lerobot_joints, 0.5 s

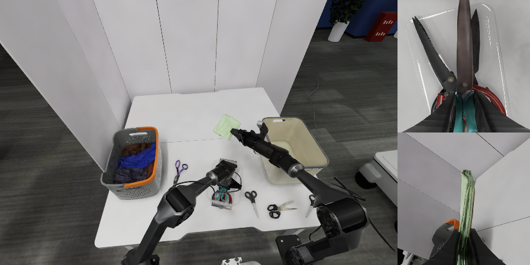R joints 13 90 -64 -66 -27 117, 453 -116 346, 79 60 -15, 23 -50 -84, 6. L joints -52 132 -107 3 60 -23, 327 -73 72, 15 -9 -98, -49 -87 0, 18. Camera -94 70 936, 69 -3 -73, -7 -100 -3
{"right_j1.pos": 13.3, "right_j2.pos": 90.5, "right_j3.pos": -64.3, "right_j4.pos": -66.3, "right_j5.pos": -27.2, "right_j6.pos": 117.2, "right_grip.pos": 6, "left_j1.pos": -51.8, "left_j2.pos": 131.8, "left_j3.pos": -107.3, "left_j4.pos": 3.0, "left_j5.pos": 60.1, "left_j6.pos": -23.3, "left_grip.pos": 18}

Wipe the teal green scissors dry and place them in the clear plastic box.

{"right_j1.pos": 13.3, "right_j2.pos": 90.5, "right_j3.pos": -64.3, "right_j4.pos": -66.3, "right_j5.pos": -27.2, "right_j6.pos": 117.2, "right_grip.pos": 0, "left_j1.pos": -51.8, "left_j2.pos": 132.1, "left_j3.pos": -107.4, "left_j4.pos": 3.3, "left_j5.pos": 60.7, "left_j6.pos": -23.3, "left_grip.pos": 31}
